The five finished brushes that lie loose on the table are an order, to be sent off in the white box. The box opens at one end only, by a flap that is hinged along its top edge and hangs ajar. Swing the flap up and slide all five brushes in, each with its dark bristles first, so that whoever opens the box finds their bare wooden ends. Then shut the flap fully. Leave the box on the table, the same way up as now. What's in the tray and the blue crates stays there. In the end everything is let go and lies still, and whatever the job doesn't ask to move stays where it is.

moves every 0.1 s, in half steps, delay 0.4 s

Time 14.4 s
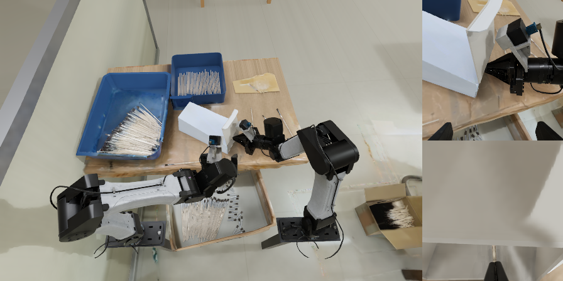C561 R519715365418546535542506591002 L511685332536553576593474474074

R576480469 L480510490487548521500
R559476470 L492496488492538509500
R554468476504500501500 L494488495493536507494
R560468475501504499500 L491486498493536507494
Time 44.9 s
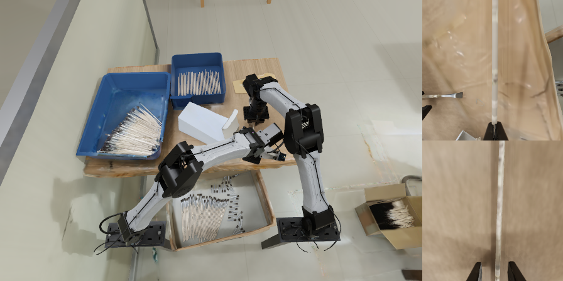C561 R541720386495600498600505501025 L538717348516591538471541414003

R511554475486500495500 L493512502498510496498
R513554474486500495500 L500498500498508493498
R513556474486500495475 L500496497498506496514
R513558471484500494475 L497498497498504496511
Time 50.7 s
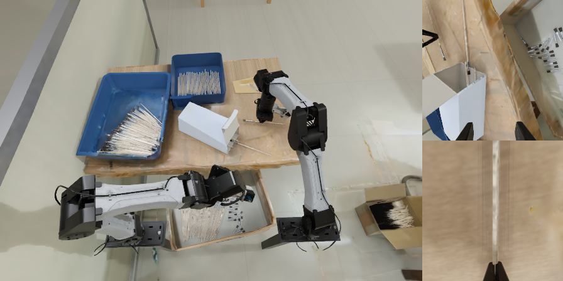C561 R554718389499600501486501401003 L507693314529576558470565430039

R498508509503498500513
R499506507503498500509
R499504507
R499504507
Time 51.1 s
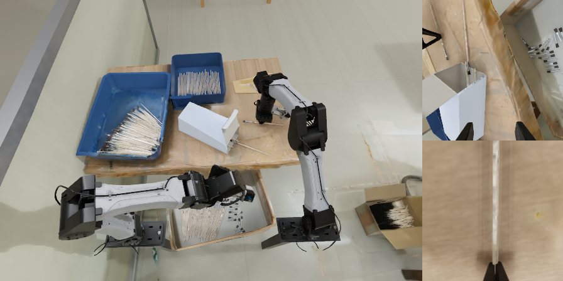C561 R554720390499600502486502401004 L507693314529576558470565430039

R499504504
R500464503
R501424501
R501426501500458500500
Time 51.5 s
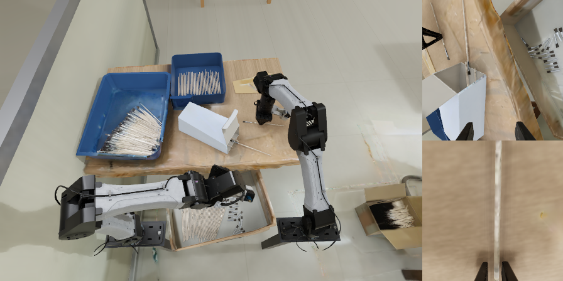C561 R554721390498600503486503401014 L508693314529576558470565430039

R504448493499414499500
R506482478494380495500
R505490480494362495500
R505490486496354496500
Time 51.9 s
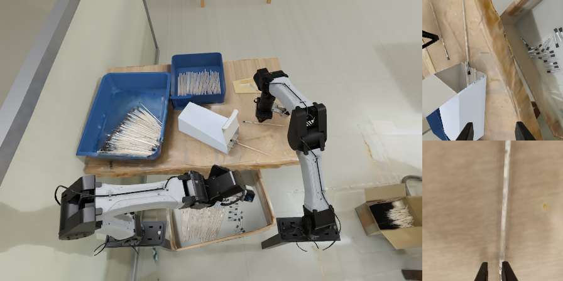C561 R553715392498600506488505401014 L508693314529576558470565430039

R505490488497348497500
R504490493499346499500
R503490494499344499500
R503490494499344499500
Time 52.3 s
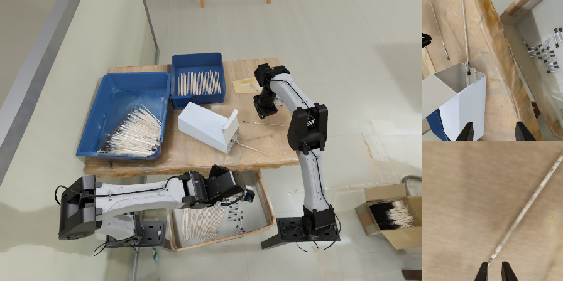C561 R552712392496600504540505408014 L508693314529576558470565430039

R501490496500344500500
R501490499501344499500
R501490499503344500500
R501490499501344501500
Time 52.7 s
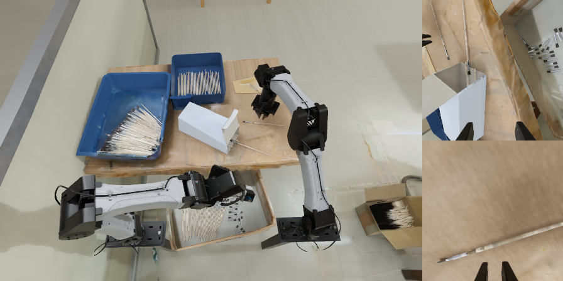C561 R551712391495600499591504458014 L508693314529576558470565430039

R500488500501344501500
R503484481515384513505
R506484460524424527505
R508476446532456539505
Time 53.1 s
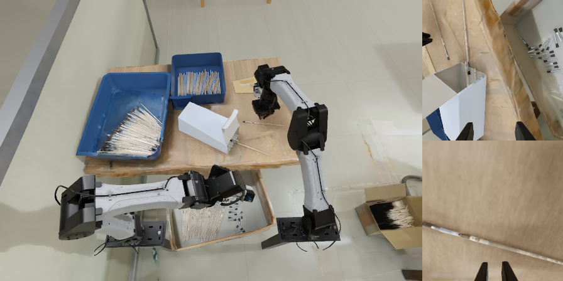C561 R551713390497600495595505531014 L508693314529576558470565430039

R500450476550474552500
R488444495557482559500
R483452492554482559500
R479458487551484559500
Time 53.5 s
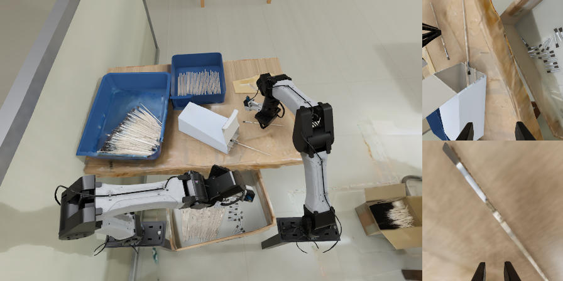C561 R554718378496599489565511575019 L508693314529576558470565430039

R481460483550484558500
R482456478551484559500
R482452478551484559500
R484450475551482559506
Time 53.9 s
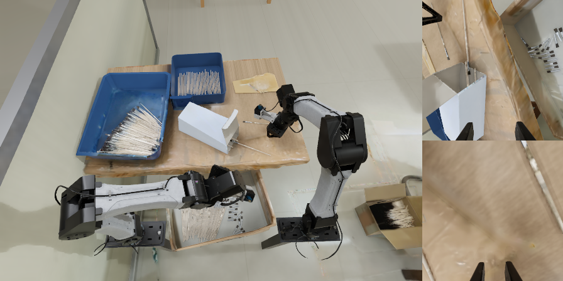C561 R558715368474597504558512581020 L508693314529576558470565430039

R486448474551482559506
R481448491544484544500
R481448491541484542500
R483448492540484539500
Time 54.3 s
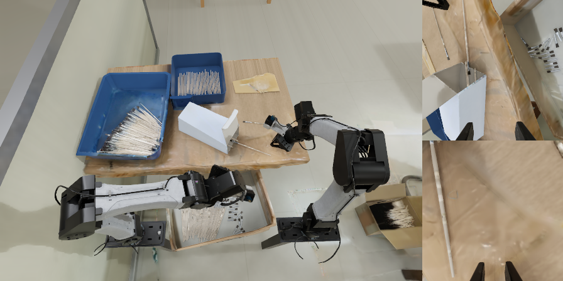C561 R560716357452586516552514584021 L508693314529576558470565430039

R489454479536486538500
R489456488530490530500
R485456492530488527500
R488456495528490525500
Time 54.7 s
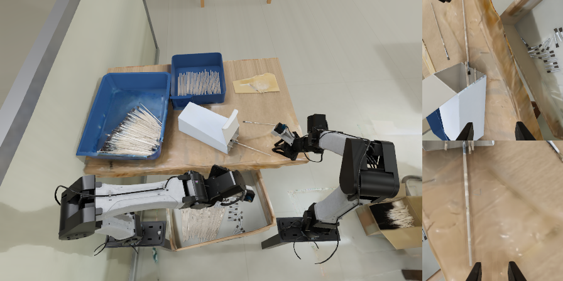C561 R560714352436572525546511588025 L508693314529576558470565430039

R492460491524492524500
R492462488523492523500
R491462489523492523500
R492464488523492523500
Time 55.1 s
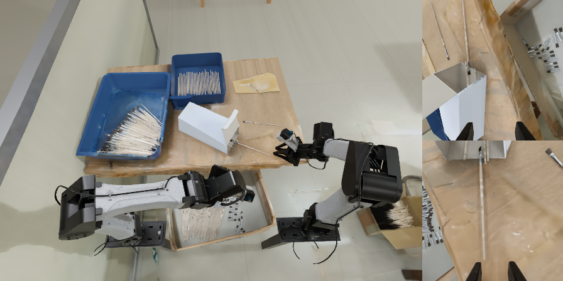C561 R561713348427562528543509590025 L508693314529576558470565430039

R494466489521492522500
R493468493517494517500
R491470498514494515500
R489474498511496512500
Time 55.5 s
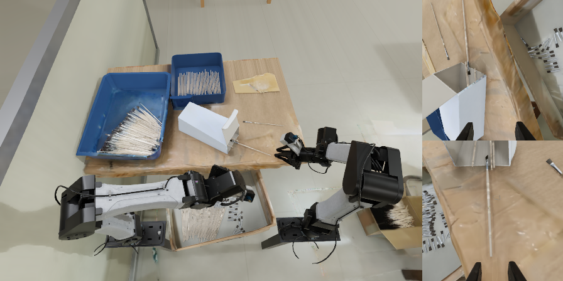C561 R561713345422555530541507591025 L508693314529576558470565430039

R490476499509496511500
R490478499506498511500
R492476500508498509500
R493478502506498508500
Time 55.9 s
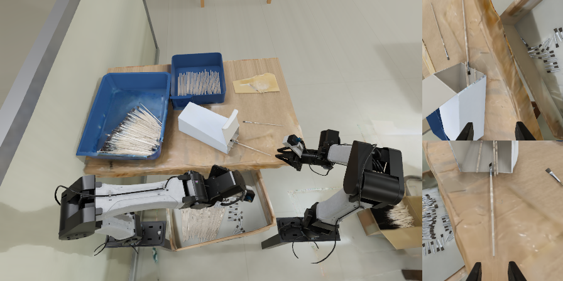C561 R562711344420551532539504592025 L508693314529576558470565430039

R496482502505498507500
R499488501
R500494503
hold
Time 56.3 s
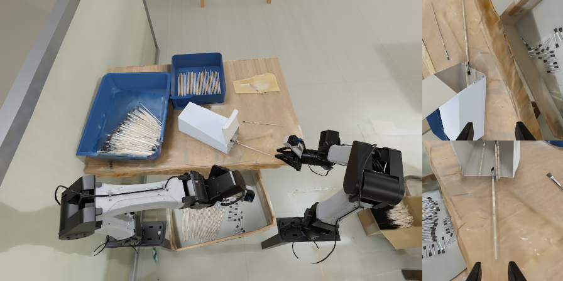C561 R561710344418548532538504592025 L508693314529576558470565430039

hold
hold
R492508506
R482516511
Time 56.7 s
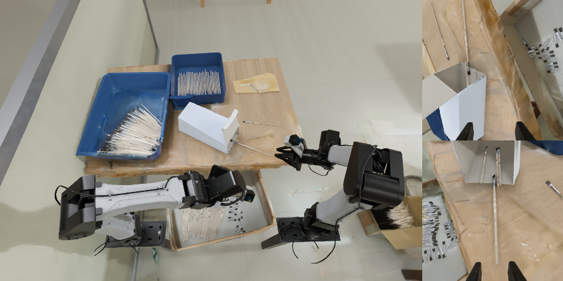C561 R560709344417545532537503593025 L508693314529576558470565430039

R475526516
R468536515
R468544515494502497500
R470546519
R480548517497504495500
R488552511496504496500
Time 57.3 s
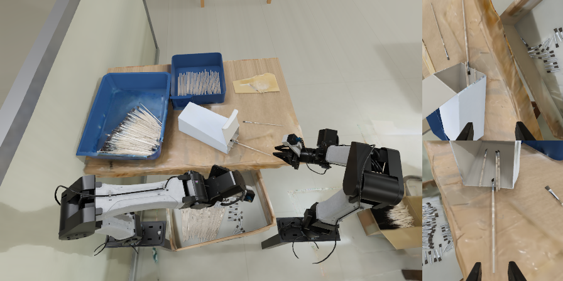C561 R558709345416544532536501593025 L508693314529576558470565430039

R496554496488506495500
R496556480483506495500
R497550473481504494500
R498546472481504494500
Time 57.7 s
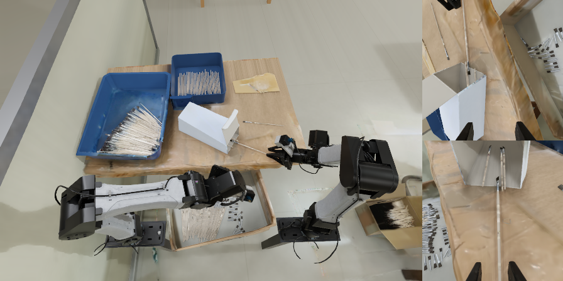C561 R553714347415544530535503594025 L508693314529576558470565430039

R499538480486504495500
R499538477484504494500
R500538479484504494475
R499538477483504492475
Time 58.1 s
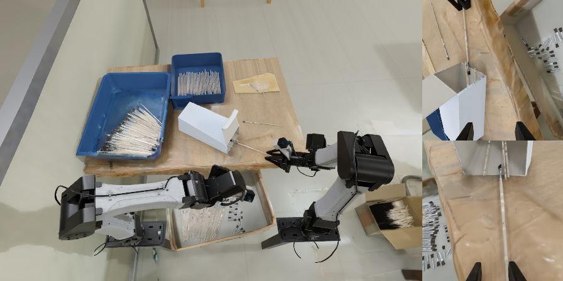C561 R552719345415545529536508593025 L508693314529576558470565430039

R500540479483504492491
R502542477481504491500
R504498498494504492500
R508454518509504492500
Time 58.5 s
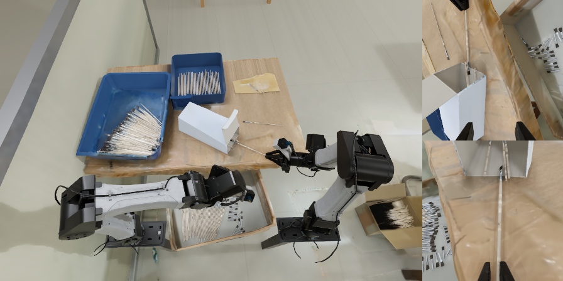C561 R552719345415544529535507593006 L508693314529576558470565430039

R480452531509504492499
R452464545510502495499
R437494540
R434508543496508499499
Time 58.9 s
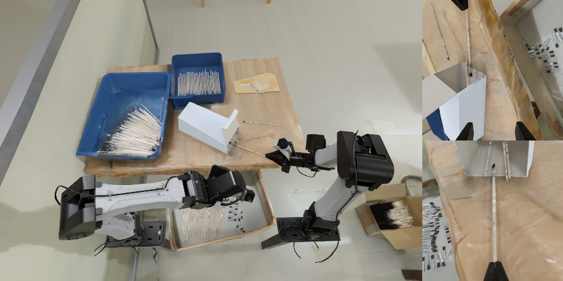C561 R552718345415544529535508593002 L508693314529576558470565430039

R437506556497512497499
R444504557500512497499
R440500561503512497499
R435504563504514498499
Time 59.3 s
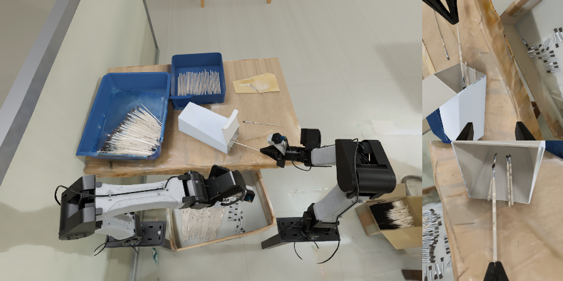C561 R544711348414544527532503595002 L508693314529576558470565430039

R445508553504512498499
R443510551504514498499
R443508554504514498499
R437510556504512498499
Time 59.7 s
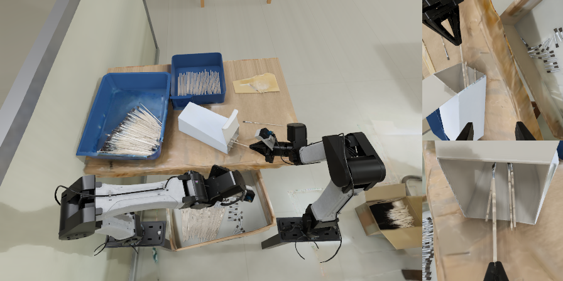C561 R534712353414544526531505595002 L508693314529576558470565430039

R438512554506512500499
R463510542504512498499
R483508531504512498499
R497502524506512500499
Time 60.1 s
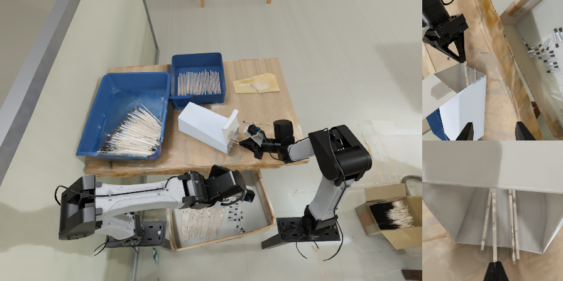C561 R523713358414545526532505595002 L508693314529576558470565430039

R498502520506510500499
R498502520506510500514
R498504517506508500512
R526500501504506498509
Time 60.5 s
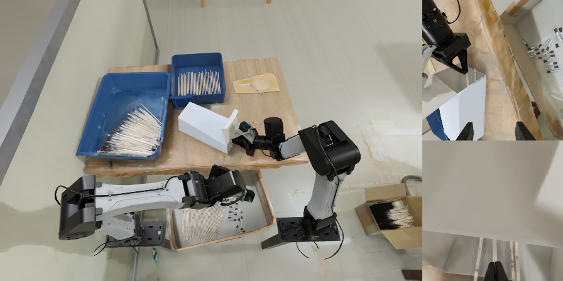C561 R518714361415545527533505594002 L508693314529576558470565430039

R552492484
R576486469
R562480472
R558476490503492500500
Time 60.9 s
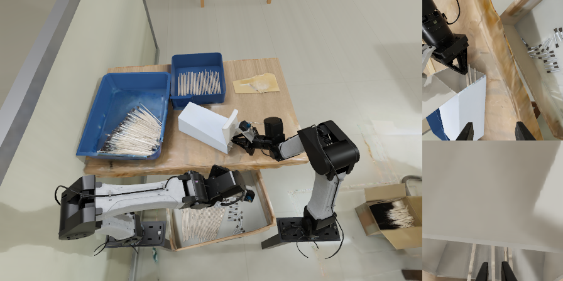C561 R518714363416545530536504593013 L508693314529576558470565430039

R558482504501486499500
R572482513498484496500
R556480510500486497500
R552480501499484499506
